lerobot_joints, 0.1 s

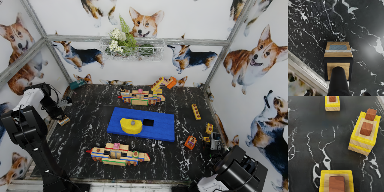R joints -52 91 12 39 -42 -29, 265 -451 21, 87 -1 -50, -1 -100 0, 33. L joints 27 127 111 -74 0 66, 387 493 76, 0 0 -100, -64 -77 0, 53. Camera -49 -51 803, 65 0 -76, 2 -100 2
{"right_j1.pos": -51.6, "right_j2.pos": 90.9, "right_j3.pos": 11.6, "right_j4.pos": 38.9, "right_j5.pos": -41.7, "right_j6.pos": -29.1, "right_grip.pos": 35, "left_j1.pos": 26.7, "left_j2.pos": 127.4, "left_j3.pos": 111.3, "left_j4.pos": -74.0, "left_j5.pos": -0.2, "left_j6.pos": 66.3, "left_grip.pos": 57}

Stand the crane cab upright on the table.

{"right_j1.pos": -51.6, "right_j2.pos": 91.2, "right_j3.pos": 11.6, "right_j4.pos": 38.8, "right_j5.pos": -41.6, "right_j6.pos": -29.2, "right_grip.pos": 58, "left_j1.pos": 26.5, "left_j2.pos": 127.8, "left_j3.pos": 107.5, "left_j4.pos": -70.0, "left_j5.pos": -0.2, "left_j6.pos": 66.0, "left_grip.pos": 58}
